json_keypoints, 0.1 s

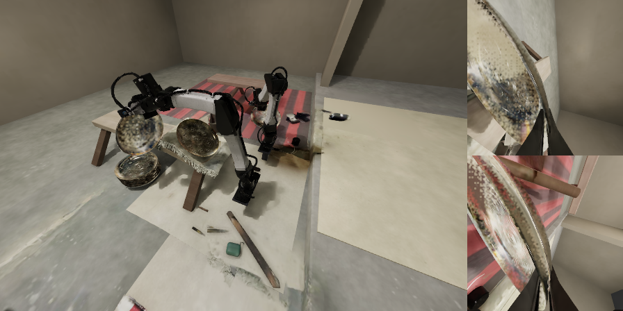R 137 -564 252, -15 -89 -43, 13 -44 89, 11. L 558 244 492, 92 -1 -40, 40 -13 91, 4. Camera -138 670 833, 31 -66 -69, -91 -42 0
{"right": {"points": [154.6, -456.7, 302.7, 135.0, -557.0, 237.9, 139.2, -570.8, 265.4]}, "left": {"points": [448.4, 245.9, 540.3, 563.1, 242.9, 503.3, 553.7, 246.0, 481.4]}}

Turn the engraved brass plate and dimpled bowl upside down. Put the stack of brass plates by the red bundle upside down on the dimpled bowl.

{"right": {"points": [150.2, -463.1, 305.0, 124.2, -573.7, 265.1, 124.9, -579.0, 284.4]}, "left": {"points": [449.4, 241.6, 547.3, 564.9, 234.3, 513.9, 558.0, 236.9, 495.4]}}
